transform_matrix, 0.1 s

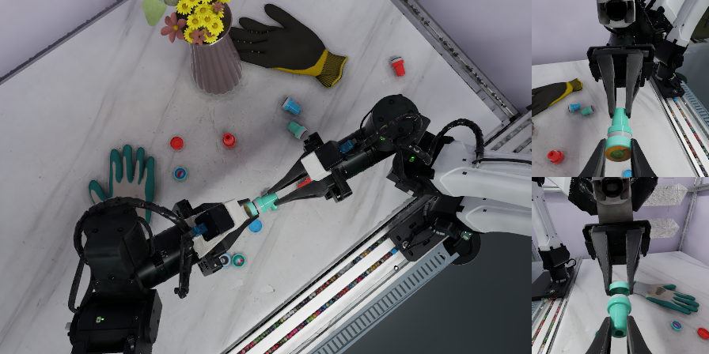R 200 -69 200, 16 99 -4, 99 -16 -2, 16. L 209 -12 210, -12 -93 -34, -99 14 -5, 24. Camera 151 -5 773, 14 -11 -98, -61 -79 0
right matrix: 0.022 0.987 0.157 0.200 0.040 -0.157 0.987 -0.069 0.999 -0.015 -0.042 0.200; gripper: 0.016
left matrix: -0.092 -0.989 -0.117 0.209 -0.332 0.141 -0.933 -0.012 0.939 -0.047 -0.341 0.210; gripper: 0.024

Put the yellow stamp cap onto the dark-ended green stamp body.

right gripper: 0.001
left matrix: -0.091 -0.989 -0.117 0.208 -0.341 0.141 -0.929 -0.012 0.936 -0.044 -0.350 0.207; gripper: 0.014
